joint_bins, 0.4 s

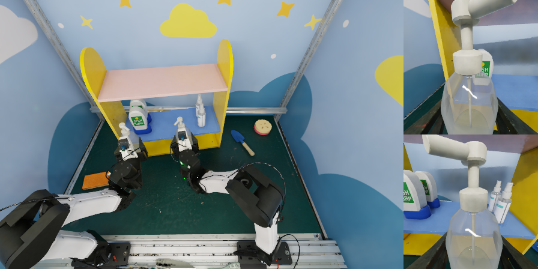R joints 50 111 57 54 39 -4, 418 11 208, 99 17 -1, 17 -98 8, 69. L joints -32 85 25 66 -48 5, 370 227 234, 95 29 8, 29 -96 0, 68. Camera -52 -56 800, 63 -2 -78, -1 -100 2

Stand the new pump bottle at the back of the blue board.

128 128 128 128 128 129 77 128 128 128 128 128 128 74
